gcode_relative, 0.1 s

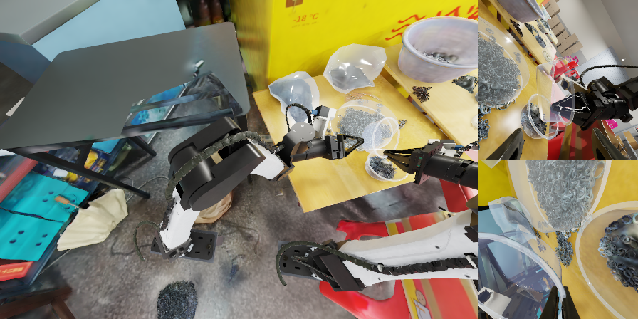R 312 -407 91, 63 52 -58, -51 -29 -81, 6. L 325 -282 133, 30 -95 -3, -55 -20 81, 65. Camera 44 -36 548, 43 15 -89, 12 -99 -11

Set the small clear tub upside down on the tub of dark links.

T1 G91 G1 X0.0 Y0.0 Z0.0 A0.0 B-0.1 C-0.1 S4.0
T2 G91 G1 X0.0 Y0.0 Z0.0 A0.0 B0.0 C0.0 S65.7
